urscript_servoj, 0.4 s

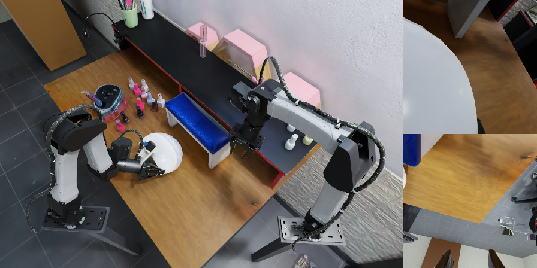R joints 43 103 93 -83 -21 67, 194 -137 279, -28 24 -93, -43 -90 -10, 35. L joints -30 120 19 59 47 -3, 203 139 84, 7 -89 -46, -78 -34 52, 12. Camera -174 -31 965, 54 2 -84, 5 -100 1
servoj([0.7441, 1.7938, 1.6244, -1.4436, -0.3670, 1.1695]) # right
rq_move(158) # right
servoj([-0.5275, 2.1022, 0.3394, 1.0316, 0.8152, -0.0513]) # left
rq_move(221) # left

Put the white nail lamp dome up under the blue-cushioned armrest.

rq_move(156) # right
servoj([-0.5159, 2.1971, 0.3776, 1.1783, 0.8752, -0.0753]) # left
rq_move(255) # left
